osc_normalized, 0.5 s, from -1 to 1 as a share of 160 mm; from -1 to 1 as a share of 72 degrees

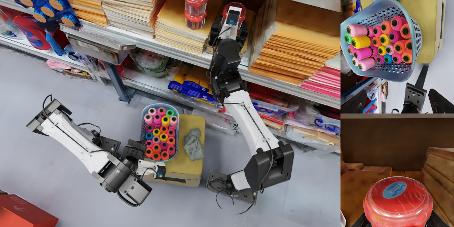R 459 -110 152, 100 0 8, 0 -100 4, 64. L -6 70 -81, 50 -6 -86, -87 -4 -50, 88. Camera -91 -76 705, 32 11 -94, 29 -96 -1

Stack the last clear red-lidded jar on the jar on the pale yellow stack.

[0.009, 0.000, -0.062, -0.005, 0.006, -0.003, 0.50, -0.158, 0.026, -0.136, 0.102, -0.083, -0.153, -0.86]
